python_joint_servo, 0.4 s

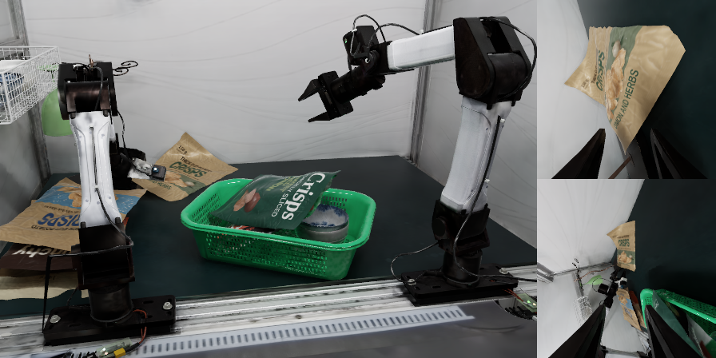R joints 15 85 70 -21 -25 75, 398 -118 262, 60 60 -52, -38 -36 -85, 48. L joints 7 128 81 3 29 114, 561 299 56, 70 -39 -59, -52 29 -80, 56. Camera -674 168 507, 92 -16 -36, -17 -98 0
right.servo_j([0.265, 1.475, 1.226, -0.363, -0.440, 1.307])
right.gripper.move(0.048)
left.servo_j([0.124, 2.230, 1.418, 0.060, 0.503, 1.992])
left.gripper.move(0.056)

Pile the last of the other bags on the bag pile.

left.servo_j([0.121, 2.247, 1.400, 0.081, 0.507, 1.984])
